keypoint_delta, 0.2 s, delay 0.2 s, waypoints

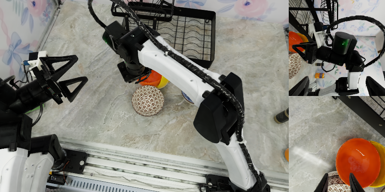R -29 600 366, -1 97 26, 89 -11 43, 35. L -177 437 276, 81 2 59, 2 -100 1, 93. Camera 718, 0 91 42, 100 0 0

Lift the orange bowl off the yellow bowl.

R499496501493499501501499505 L500500501500501501500501498
